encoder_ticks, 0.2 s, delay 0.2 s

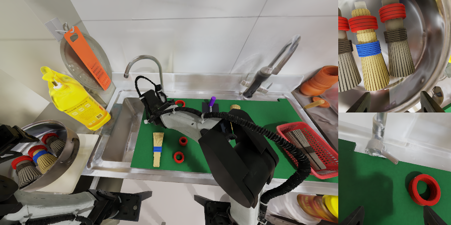R joints 44 121 84 -14 37 18, 446 56 80, 78 -8 -62, 9 -97 24, 71. L joints 67 98 93 -76 9 9, 161 534 175, 21 8 -97, 83 -55 13, 59. Camera 78 -2 556, 55 7 -83, 7 -100 -3
2545,3423,3007,1886,2463,2257,71,2808,3164,3108,1181,2154,2150,59

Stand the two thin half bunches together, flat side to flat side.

2653,3281,2945,1690,2413,2487,72,2629,2776,2751,1530,2262,2182,59
